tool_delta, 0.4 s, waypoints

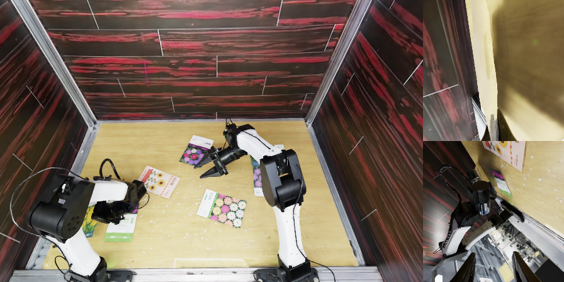R -49 713 442, -87 33 -36, 47 75 -46, 43. L -447 839 322, -84 54 -1, 54 84 -1, 4. Camera 883, -1 77 63, 100 1 0

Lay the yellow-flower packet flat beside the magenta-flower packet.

R499500503502504500501 L493488505507498500541
